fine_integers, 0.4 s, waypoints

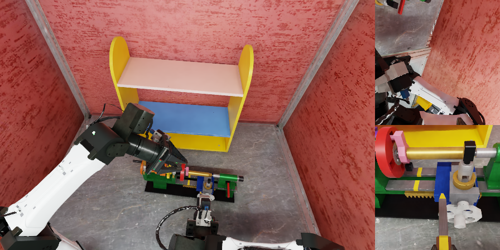R 185 -94 141, 90 1 -44, -1 -100 -4, 12. L 232 -18 375, -2 -84 -54, 37 -51 78, 28. Camera -60 -33 882, 66 0 -75, 4 -100 3
18546,-9381,14125,-26444,446,-16453,1168,23157,-1822,37534,21210,3875,-2440,2767

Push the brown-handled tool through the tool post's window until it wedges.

19700,-11340,13786,-26542,727,-17317,0,23144,-1832,37533,21186,3842,-2451,2782
